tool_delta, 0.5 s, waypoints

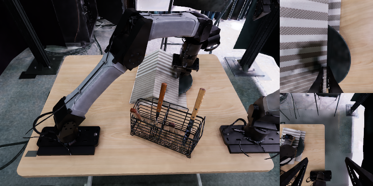R 428 252 565, 0 89 45, 100 -1 2, 95. L 173 502 547, -7 99 14, 98 10 -17, 11. Camera 552, 0 75 67, 100 -1 0

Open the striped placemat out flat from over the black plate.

R500500500 L500500497498500500489
